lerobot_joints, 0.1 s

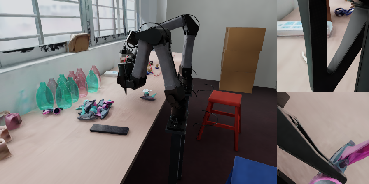R joints 25 87 68 -41 -13 -22, 324 -31 147, 33 42 -84, 77 -64 -1, 29. L joints -18 110 33 68 54 15, 334 -18 114, 30 -95 -10, -95 -28 -14, 31. Camera -70 1050 428, 28 -90 -34, -95 -30 0
{"right_j1.pos": 24.8, "right_j2.pos": 86.9, "right_j3.pos": 67.7, "right_j4.pos": -40.5, "right_j5.pos": -13.2, "right_j6.pos": -22.0, "right_grip.pos": 32, "left_j1.pos": -17.6, "left_j2.pos": 109.7, "left_j3.pos": 33.4, "left_j4.pos": 68.5, "left_j5.pos": 54.2, "left_j6.pos": 14.5, "left_grip.pos": 34}

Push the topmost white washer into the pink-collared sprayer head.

{"right_j1.pos": 24.9, "right_j2.pos": 87.4, "right_j3.pos": 68.4, "right_j4.pos": -39.3, "right_j5.pos": -13.3, "right_j6.pos": -22.5, "right_grip.pos": 0, "left_j1.pos": -17.6, "left_j2.pos": 109.7, "left_j3.pos": 33.4, "left_j4.pos": 68.5, "left_j5.pos": 54.2, "left_j6.pos": 14.5, "left_grip.pos": 0}
